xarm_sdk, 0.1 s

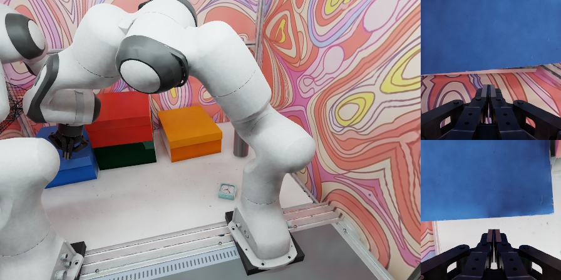R 358 297 157, 9 38 -92, -6 -92 -38, 1. L 733 358 154, 20 35 -92, -13 94 33, 1. Camera -460 -37 644, 83 -21 -52, -25 -97 0
right.set_servo_cartesian([358.2, 297.4, 156.8, -157.4, -3.6, -5.4])
right.set_gripper_position(12)
left.set_servo_cartesian([733.4, 358.1, 154.1, 160.5, 13.2, -176.8])
left.set_gripper_position(13)

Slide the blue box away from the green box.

right.set_servo_cartesian([357.6, 298.4, 156.1, -157.4, -3.4, -5.3])
right.set_gripper_position(3)
left.set_servo_cartesian([732.6, 357.2, 158.2, 160.4, 13.3, -176.8])
left.set_gripper_position(0)
